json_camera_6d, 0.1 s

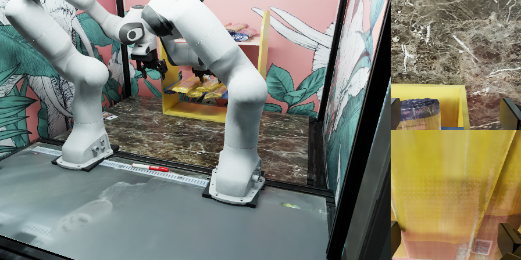R 81 -249 1534, 22 57 79, -93 -11 34, 85. L -196 -245 1418, 9 77 64, -94 -14 31, 85. Camera 598, 0 -91 -41
{"right": {"position": [0.081, -0.249, 1.534], "rotation": [-0.285, 0.812, -0.510, -0.933, -0.113, 0.343], "gripper": 0.085}, "left": {"position": [-0.196, -0.245, 1.418], "rotation": [-0.327, 0.626, -0.708, -0.940, -0.143, 0.309], "gripper": 0.085}}

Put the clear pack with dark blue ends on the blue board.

{"right": {"position": [0.080, -0.250, 1.533], "rotation": [-0.286, 0.813, -0.507, -0.933, -0.116, 0.340], "gripper": 0.085}, "left": {"position": [-0.196, -0.245, 1.418], "rotation": [-0.327, 0.625, -0.708, -0.940, -0.143, 0.308], "gripper": 0.085}}
